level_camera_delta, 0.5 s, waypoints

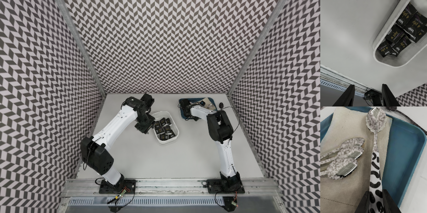R 301 846 605, 62 66 43, 58 -2 -81, 18. L -63 678 371, 24 97 1, 63 -16 76, 39. Camera 881, 0 78 63, 100 0 0

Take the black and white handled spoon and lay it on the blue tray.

R501500499499500500516 L500500500500500500501
